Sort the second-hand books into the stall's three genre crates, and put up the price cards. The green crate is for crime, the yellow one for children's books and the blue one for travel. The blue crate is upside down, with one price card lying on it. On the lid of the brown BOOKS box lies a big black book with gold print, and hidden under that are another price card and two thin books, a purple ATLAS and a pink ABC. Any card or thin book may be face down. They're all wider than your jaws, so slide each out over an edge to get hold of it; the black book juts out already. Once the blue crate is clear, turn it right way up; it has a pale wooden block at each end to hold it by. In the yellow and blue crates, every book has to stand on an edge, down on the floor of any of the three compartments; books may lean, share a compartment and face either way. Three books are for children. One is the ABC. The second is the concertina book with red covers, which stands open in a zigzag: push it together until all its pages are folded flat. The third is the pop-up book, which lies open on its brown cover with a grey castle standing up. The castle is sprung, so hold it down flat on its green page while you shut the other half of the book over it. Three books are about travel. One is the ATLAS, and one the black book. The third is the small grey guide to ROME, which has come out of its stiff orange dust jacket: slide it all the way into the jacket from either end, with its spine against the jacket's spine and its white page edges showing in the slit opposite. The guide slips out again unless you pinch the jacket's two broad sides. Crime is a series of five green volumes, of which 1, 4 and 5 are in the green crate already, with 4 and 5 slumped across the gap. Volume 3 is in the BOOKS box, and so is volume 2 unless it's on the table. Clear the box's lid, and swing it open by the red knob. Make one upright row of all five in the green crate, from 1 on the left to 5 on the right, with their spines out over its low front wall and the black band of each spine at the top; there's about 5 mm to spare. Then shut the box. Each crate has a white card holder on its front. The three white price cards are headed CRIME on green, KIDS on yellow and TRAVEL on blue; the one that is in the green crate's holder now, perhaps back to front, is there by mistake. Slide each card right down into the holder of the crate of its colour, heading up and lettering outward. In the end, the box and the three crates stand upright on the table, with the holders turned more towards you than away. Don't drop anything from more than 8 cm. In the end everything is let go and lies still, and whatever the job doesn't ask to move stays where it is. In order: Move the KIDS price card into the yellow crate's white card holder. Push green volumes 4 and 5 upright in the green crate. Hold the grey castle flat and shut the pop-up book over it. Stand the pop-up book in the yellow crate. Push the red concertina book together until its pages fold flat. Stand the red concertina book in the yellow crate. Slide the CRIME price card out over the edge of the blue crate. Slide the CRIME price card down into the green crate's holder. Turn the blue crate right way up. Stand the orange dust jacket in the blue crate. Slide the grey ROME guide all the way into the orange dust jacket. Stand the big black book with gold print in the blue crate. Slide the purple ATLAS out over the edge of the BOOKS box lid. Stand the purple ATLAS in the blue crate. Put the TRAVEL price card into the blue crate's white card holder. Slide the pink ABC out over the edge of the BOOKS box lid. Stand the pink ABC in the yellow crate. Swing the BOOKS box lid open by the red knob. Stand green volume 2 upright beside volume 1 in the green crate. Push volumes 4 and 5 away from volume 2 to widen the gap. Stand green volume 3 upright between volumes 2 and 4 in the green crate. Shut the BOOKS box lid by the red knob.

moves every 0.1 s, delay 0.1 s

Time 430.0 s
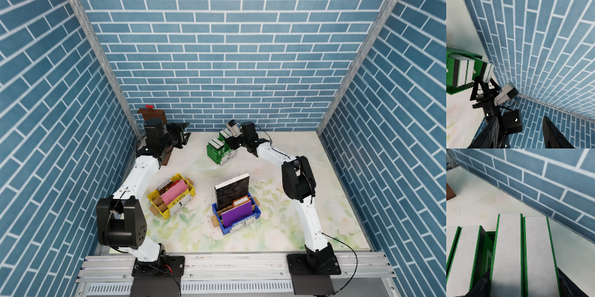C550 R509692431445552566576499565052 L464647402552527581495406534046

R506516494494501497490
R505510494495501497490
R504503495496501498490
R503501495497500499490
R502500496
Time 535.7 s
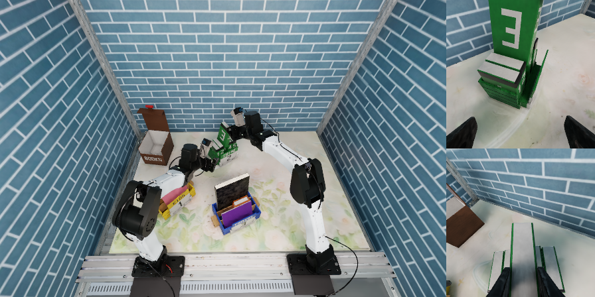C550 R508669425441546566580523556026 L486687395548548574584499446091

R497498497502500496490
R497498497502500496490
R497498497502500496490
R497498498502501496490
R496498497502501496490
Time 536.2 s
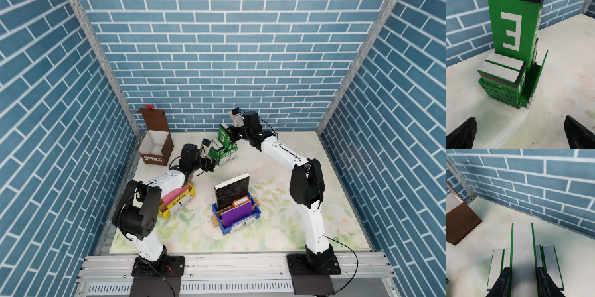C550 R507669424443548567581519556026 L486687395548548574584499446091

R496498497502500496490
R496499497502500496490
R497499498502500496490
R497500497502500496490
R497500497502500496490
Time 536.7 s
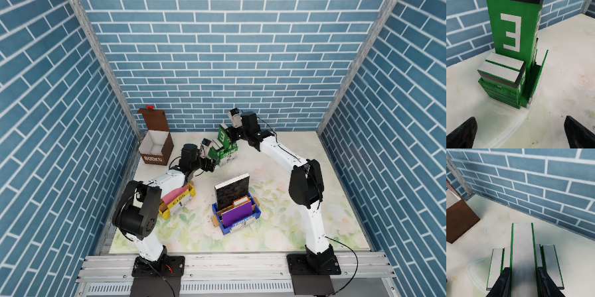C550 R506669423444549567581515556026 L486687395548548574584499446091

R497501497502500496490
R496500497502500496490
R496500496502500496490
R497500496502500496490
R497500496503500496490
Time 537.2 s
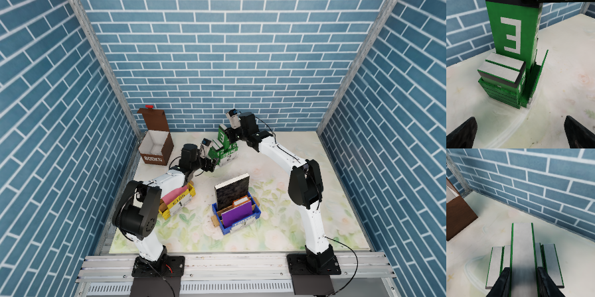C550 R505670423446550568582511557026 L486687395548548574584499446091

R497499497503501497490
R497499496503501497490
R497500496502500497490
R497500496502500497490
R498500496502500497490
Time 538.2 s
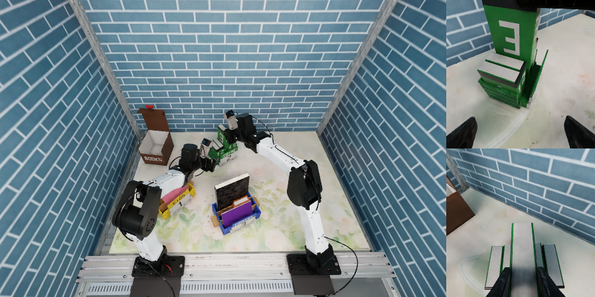C550 R504670422449551570582504557026 L486687395548548574584499446091

R500500497
R500499497
R500496498
R500492499
R500491500
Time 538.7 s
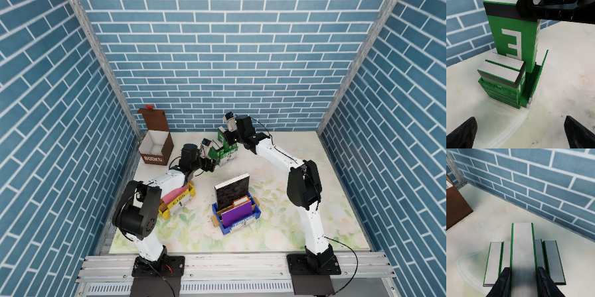C550 R504672421450552569582503557026 L486687395548548574584499446091

R500490500
R500490500
R500491500
R499496500
R499501501
R499509502
R499515502
R497518504
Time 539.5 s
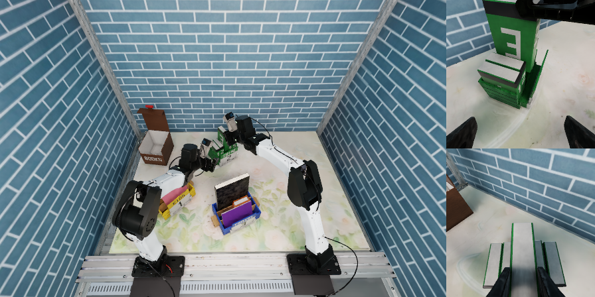C550 R504673421450551570582503557026 L486687395548548574584499446091

R496518506
R495519508
R494526509
R495533508
R495540507497500498490
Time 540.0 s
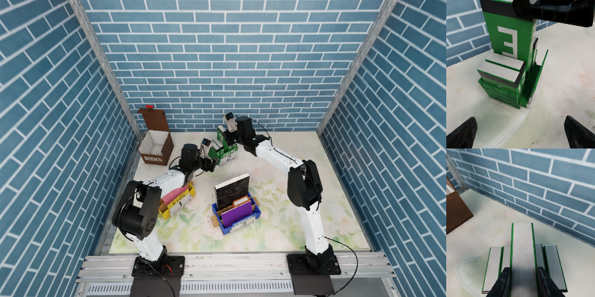C550 R503672422449547572582503557026 L486687395548548574584499446091

R496542506496500498490
R497544504496500497490
R498543504495500497490
R498544503495500497490
R498547503495500497490
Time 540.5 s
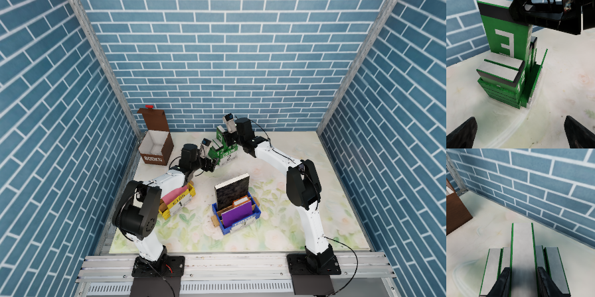C550 R503674423448545572582503557026 L486687395548548574584499446091

R498549503495500497490
R499550502494500496490
R499549502493500496490
R500549501492500495490
R500549501492500495490
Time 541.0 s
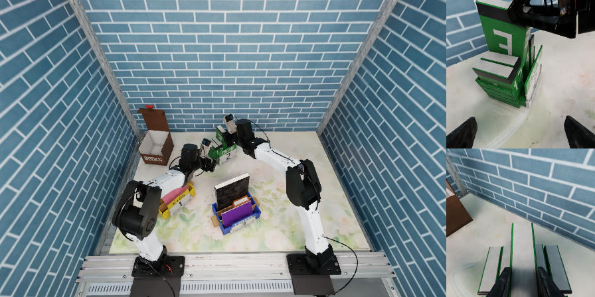C550 R502674423447543573582502557026 L486687395548548574584499446091

R500549501492500495490
R500549501492500495490
R500549501492500495490
R500548501492500495490
R501547500491500495490
R503545497490501494490
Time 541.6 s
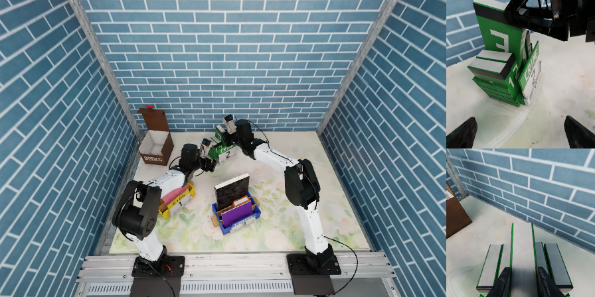C550 R501675425447540574582502558026 L486687395548548574584499446091

R505539494489501494490
R503510496496501498490
R501482499
R501484498
R501484498
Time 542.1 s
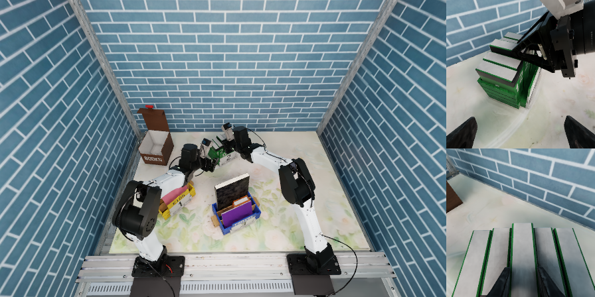C550 R502690424450551570582503557026 L486687395548548574584499446091

R501484498
R500485499
R499485500
R500486500
R500486500
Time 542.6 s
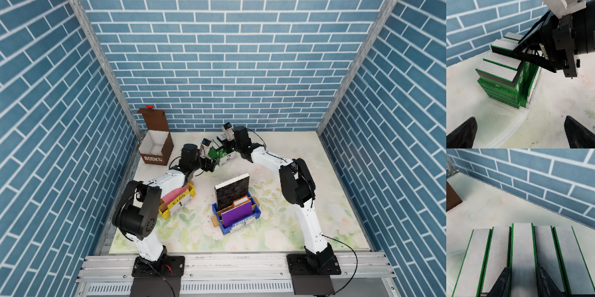C550 R502690423450552570582503557026 L486687395548548574584499446091

R499486500
R499487501
R498487502503500502490
R498488503503500502490
R498488503503499502490
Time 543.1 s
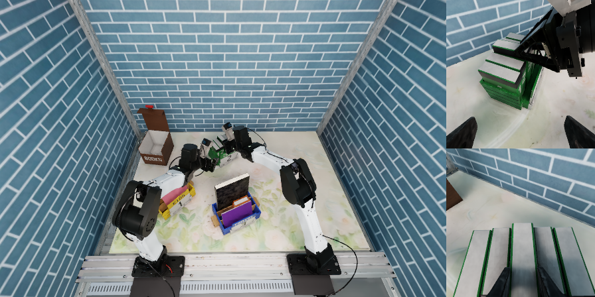C550 R503690423451553569582503556026 L486687395548548574584499446091

R498489504503499502490
R498490504503500502490
R498491504503500502490
R498493504503500501490
R498494504503500501490
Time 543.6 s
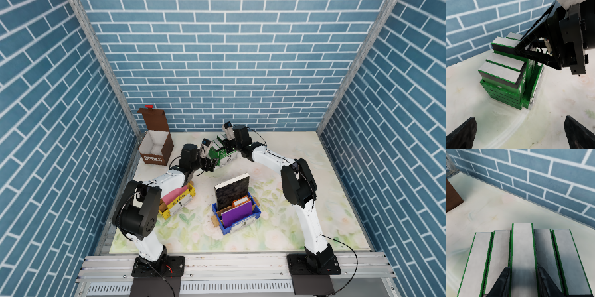C550 R503688422451553569582503556026 L486687395548547574584499446091

R498496504
R499499503
R499499502
R499500502
R499501502
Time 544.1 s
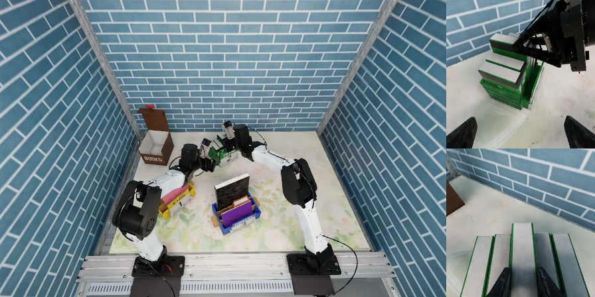C550 R503687423450551570582503557026 L486687395548547574584499446091

R499501502
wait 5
R499503501
R500506500
R500506500501500501514
R500506500501500501513
R500506500500500500512
R503518495495500497500
R505526491491500495500
R506528490490500494500
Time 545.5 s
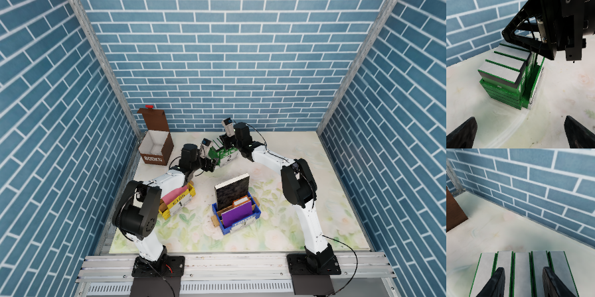C550 R501681426447541574582502557038 L486687395548547574584499446091

R510526486490500494500
R513522483491500494500
R516515480492500495500
R516502481494500497500
R515493484496500498500
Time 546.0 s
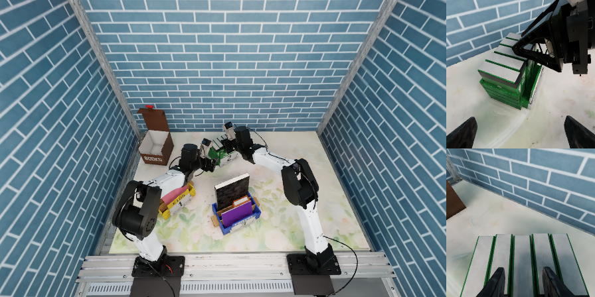C550 R503686422449547572582502557038 L486687395548547574584499446091

R513493487497500498500
R511499488496500498500
R510506488495500497500
R510508488495500497500
R510507487495500497500
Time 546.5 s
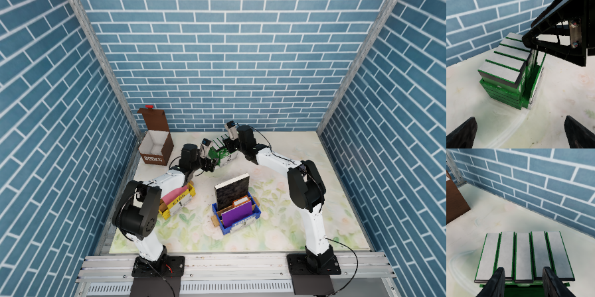C550 R505681418449546572582502557038 L486687395548547574584499446091

R510504488495500498500
R508503491496500498500
R507505493496500498500
R506508494496500498500
R506510494495500498500
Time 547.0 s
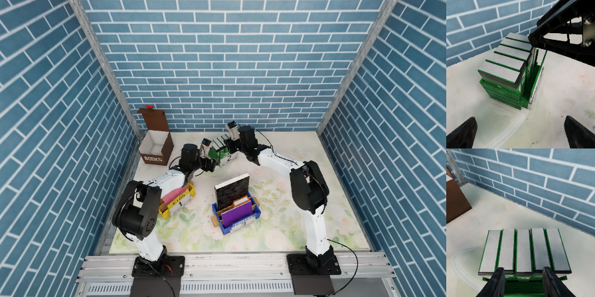C550 R506680417449546572582502557038 L486687395548547574584499446091

R506509495495500498500
R506508495496500498500
R506508495496500498500
R505506496497500498500
R504503498
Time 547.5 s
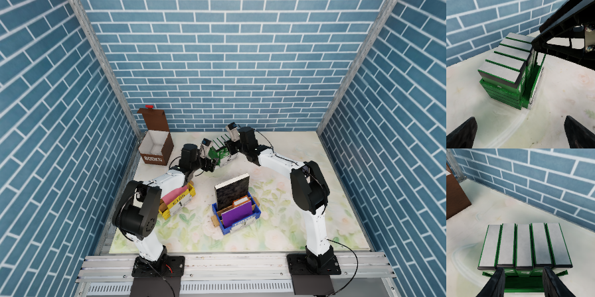C550 R507682415449549571582502557038 L486687395548547574584499446091

R502502500
hold
hold
hold
hold
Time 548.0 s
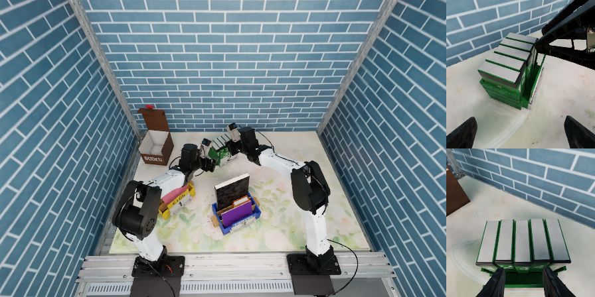C550 R508682415450550570582502557038 L486687395548547574584499446091

L493495505501499499500
L486490511502497498500
L473478522504495497500
L461466532507492496500
L451455538509490495492
L447455537509490495492
L445457533508491496487
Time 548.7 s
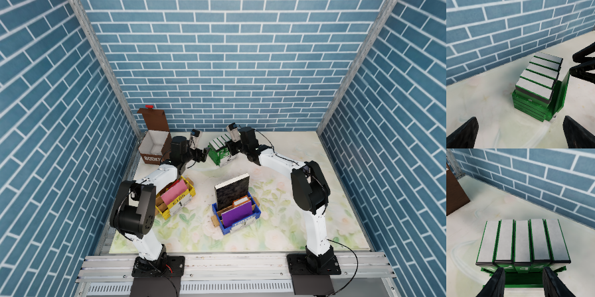C550 R508682415450550570582502557038 L472675406542539582589500454086

L443458530507492496492
L442458526507493496488
L442457523508493497492
L441459521508493498488
L440461519508493498492
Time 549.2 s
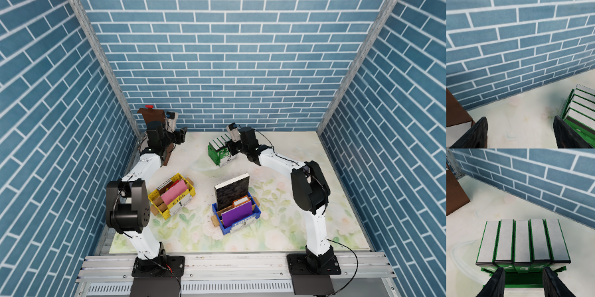C550 R508682415450550570582502557038 L447656418531524592595503468067

L436468519506492498495
L432474520505491497500
L434488520502491496500
L438499520500491495500
L455508517498493495500
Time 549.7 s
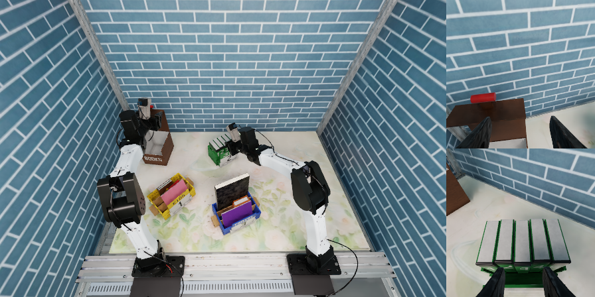C550 R508682415450550570582502557038 L419642426517512598598505482061

L469511515497495495500
L486508509497498496500
L494503505498499497500
L497500501499500497500
L497500501
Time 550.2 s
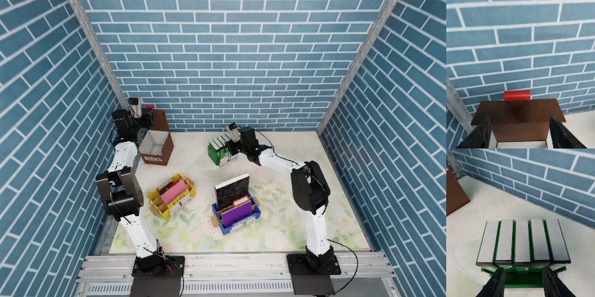C550 R508682415450550570582502557038 L409645431512513598599502488061

L497500501
L497500501
L497501501
L497502501
L498504500
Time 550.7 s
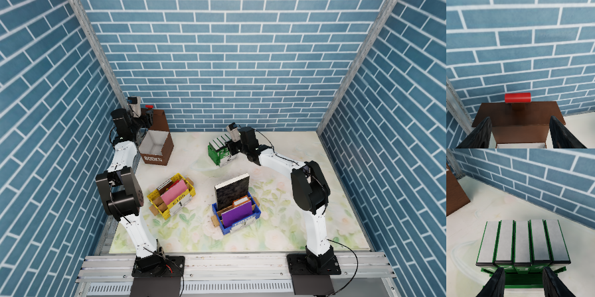C550 R508682415450550571582502557038 L409644431512512598599501487061

L499503500
hold
hold
hold
L503501510
L504502518
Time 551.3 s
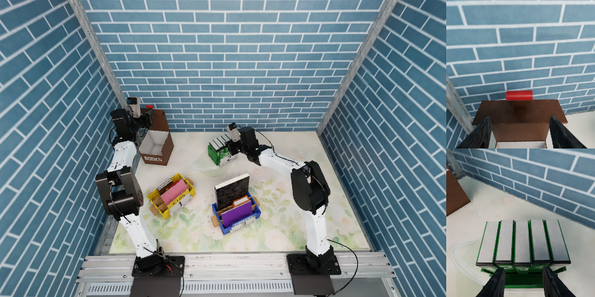C550 R508682415450550571582502557038 L408645431512513598599500488061

L504502518
L504504516499500500495
L507503515499500500495
L507500515
L507501514
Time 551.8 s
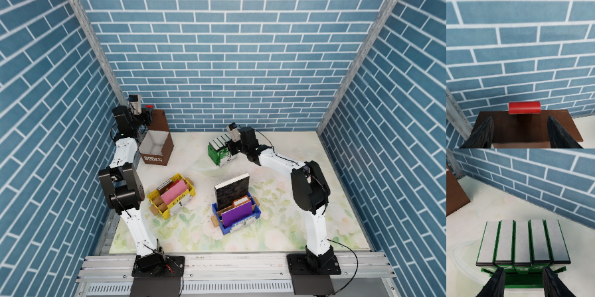C550 R508682415450550571582502557038 L408646437513513598599500487056

L505503509
L504502508499499500495
L504502508499499500495
L505501510
L506502511
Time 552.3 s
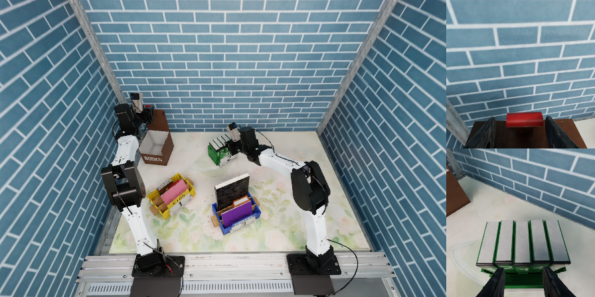C550 R508682415450550571582502557038 L408646441513513598599500487052

L506503509
L505503506
L504502503
L504500503500499500495
L504499503500499500495
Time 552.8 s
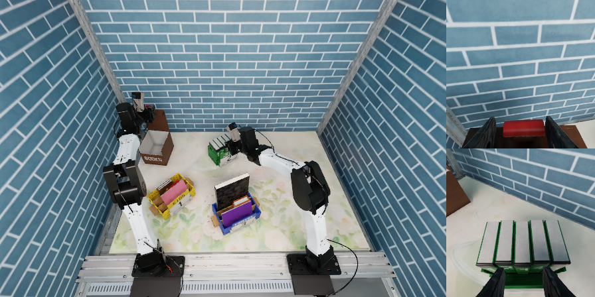C550 R508682415450550571582502557038 L409647443514514598599500486051

L504499502500499500495
L504500502500499500495
L502501501500499500495
L500501501500499500495
L499501500500500500495
